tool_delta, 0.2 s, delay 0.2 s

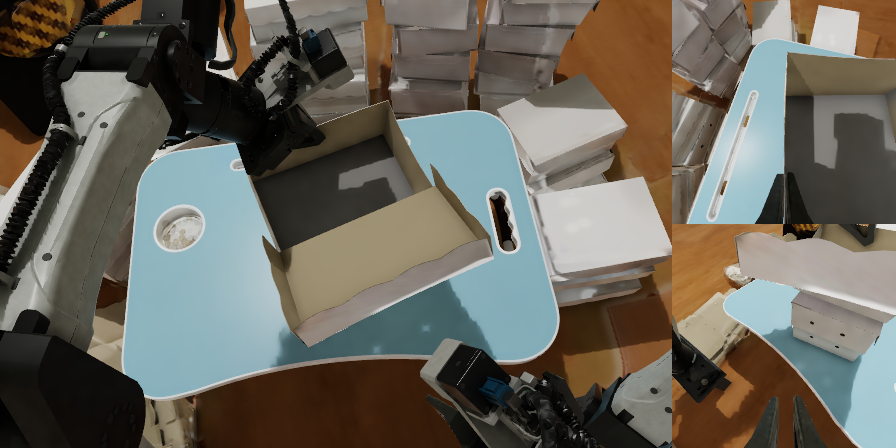R 32 468 62, -66 53 53, 64 2 77, 11. L -87 485 347, 57 78 24, 35 4 -94, 2. Camera 697, -11 89 44, 99 13 0

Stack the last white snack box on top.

R500501501499501499499 L494511514496502497499
